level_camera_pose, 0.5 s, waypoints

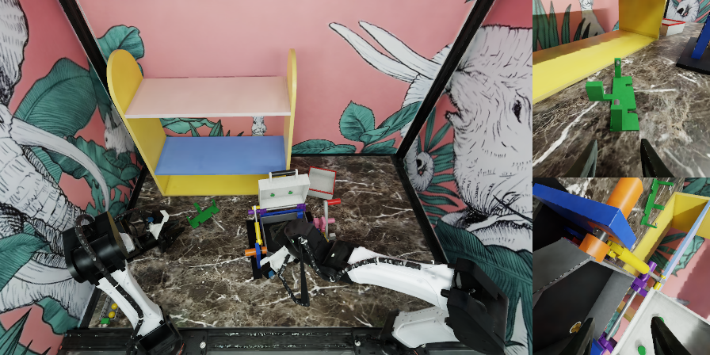R 35 723 378, -48 59 65, -56 -78 30, 49. L -318 840 472, 70 27 66, 68 1 -73, 37. Camera 878, 0 77 64, 100 0 0
R509681344452559565444422530049 L420710368570527566568501427037

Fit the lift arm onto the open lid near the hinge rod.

R509681344452559565444422529050 L427713375570525566568501427038
